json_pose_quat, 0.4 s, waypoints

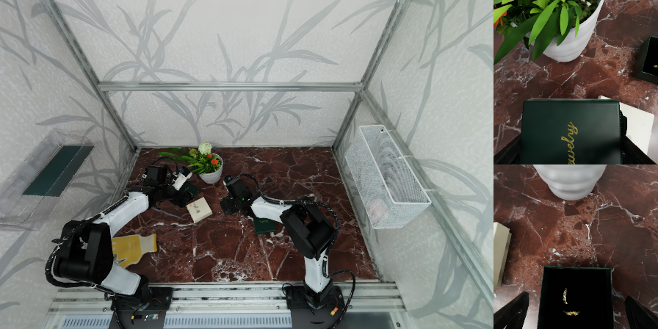R 377 -3 55, 55 34 -76, 52 -85 0, 95. L 385 202 110, 53 -35 -77, -61 -79 -5, 85. Camera -115 -59 905, 63 -1 -77, -1 -100 0
{"right": {"position": [0.377, -0.003, 0.055], "rotation": [0.092, -0.903, -0.256, -0.333], "gripper": 0.095}, "left": {"position": [0.385, 0.202, 0.110], "rotation": [0.084, 0.888, -0.311, 0.328], "gripper": 0.085}}

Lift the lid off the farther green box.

{"right": {"position": [0.372, 0.001, 0.071], "rotation": [0.052, -0.942, -0.274, -0.185], "gripper": 0.090}, "left": {"position": [0.384, 0.202, 0.110], "rotation": [0.085, 0.888, -0.311, 0.328], "gripper": 0.082}}
